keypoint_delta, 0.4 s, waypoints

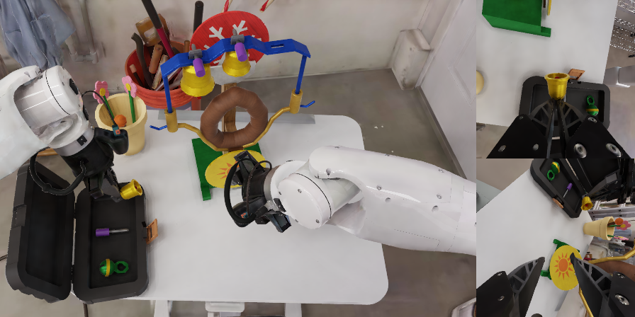R 18 714 400, -42 82 39, -52 -57 63, 44. L -217 773 429, 30 94 -15, 25 -23 -94, 5. Camera 868, 3 83 56, 100 -3 0

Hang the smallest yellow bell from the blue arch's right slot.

R448494500507491532491493498 L511501505554472499555476487
